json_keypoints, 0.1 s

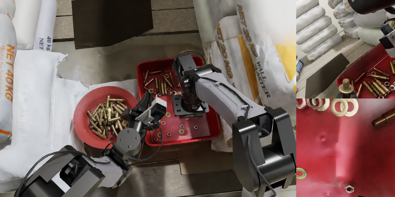R 370 -166 139, 4 1 -100, 1 -100 -1, 27. L 402 -44 232, 93 -37 0, -32 -80 -51, 9. Camera 52 -21 934, 44 -3 -90, -10 -99 -2
{"right": {"points": [365.1, -167.5, 258.7, 369.9, -142.8, 139.1, 370.1, -189.5, 138.6]}, "left": {"points": [290.2, 0.3, 233.0, 397.0, -55.6, 225.1, 406.3, -32.5, 239.8]}}

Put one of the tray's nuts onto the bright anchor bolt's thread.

{"right": {"points": [367.7, -167.7, 240.1, 365.8, -144.7, 120.1, 367.3, -191.2, 120.2]}, "left": {"points": [290.2, 0.3, 233.0, 398.5, -52.0, 227.3, 404.9, -36.0, 237.5]}}
